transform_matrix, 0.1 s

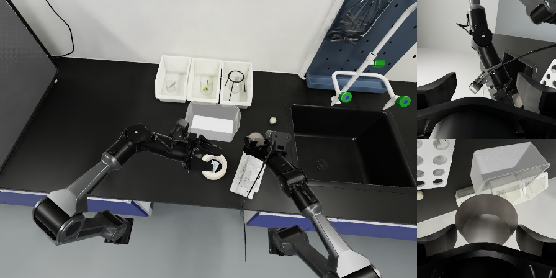R 303 -185 226, 82 31 -48, -13 92 37, 80. L 162 -28 350, -6 -98 -17, -10 18 -98, 85. Camera -98 -20 922, 50 2 -87, 6 -100 2
right matrix: -0.555 -0.132 0.821 0.303 0.243 0.919 0.311 -0.185 -0.795 0.372 -0.478 0.226; gripper: 0.080
left matrix: -0.992 -0.105 -0.064 0.162 0.044 0.181 -0.983 -0.028 0.115 -0.978 -0.175 0.350; gripper: 0.085

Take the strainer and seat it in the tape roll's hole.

right matrix: -0.339 -0.327 0.882 0.284 0.333 0.836 0.437 -0.161 -0.880 0.442 -0.175 0.280; gripper: 0.075
left matrix: -0.993 -0.104 -0.064 0.163 0.044 0.181 -0.983 -0.028 0.114 -0.978 -0.175 0.350; gripper: 0.086
